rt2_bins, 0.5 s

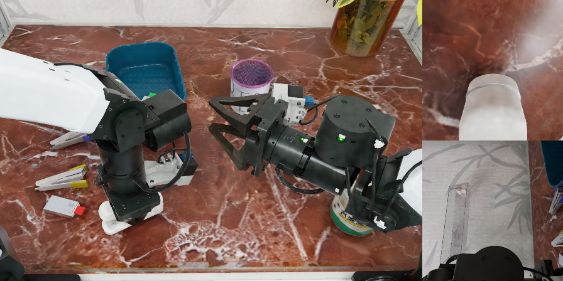R 197 1 200, 56 83 -2, -1 -2 -100, 50. L 136 140 31, -3 4 -100, -87 -49 0, 29. Camera -164 24 571, 65 -2 -76, -1 -100 2

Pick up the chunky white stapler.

0 128 128 128 128 128 128 120 128 128 127 129 127 131 207
